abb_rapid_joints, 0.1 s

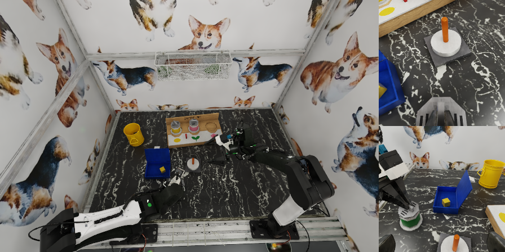R joints 22 94 52 9 -73 -35, 294 -34 183, -8 98 -16, 100 8 4, 90. L joints -65 53 20 -10 -30 -21, 191 110 87, 73 -33 -60, -46 -88 -7, 8. Camera -119 58 878, 64 -1 -77, -3 -100 -1
T_ROB_R: MoveAbsJ [22.2,94.3,51.9,9.4,-72.7,-34.8], vmax, fine, tool0;
T_ROB_R: g_MoveTo 90.1;
T_ROB_L: MoveAbsJ [-65.5,53.2,19.8,-10.1,-30.3,-21.2], vmax, fine, tool0;
T_ROB_L: g_MoveTo 7.8;

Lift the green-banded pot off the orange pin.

T_ROB_R: MoveAbsJ [22.3,94.0,51.2,7.9,-69.0,-34.0], vmax, fine, tool0;
T_ROB_R: g_MoveTo 90.4;
T_ROB_L: MoveAbsJ [-65.3,55.4,16.5,1.2,-33.6,-24.3], vmax, fine, tool0;
T_ROB_L: g_MoveTo 0.0;
